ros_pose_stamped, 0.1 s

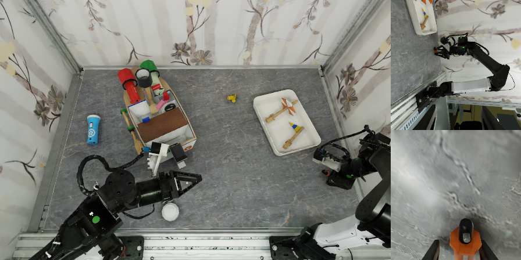R 225 -460 17, 3 7 -100, 78 -63 -2, 43. L 152 39 268, 28 -94 -18, -10 -21 97, 54. Camera 2 36 858, 45 0 -89, 0 -100 0
right_pose: {position: {x: 0.2254, y: -0.4604, z: 0.0166}, orientation: {x: -0.901, y: -0.432, z: -0.030, w: 0.026}}
right_gripper: {position: 0.0430}
left_pose: {position: {x: 0.1524, y: 0.0395, z: 0.2680}, orientation: {x: 0.765, y: 0.049, z: 0.143, w: 0.626}}
left_gripper: {position: 0.0540}

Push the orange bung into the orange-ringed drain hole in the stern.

right_pose: {position: {x: 0.2300, y: -0.4605, z: 0.0171}, orientation: {x: -0.900, y: -0.433, z: -0.043, w: 0.024}}
right_gripper: {position: 0.0439}
left_gripper: {position: 0.0542}
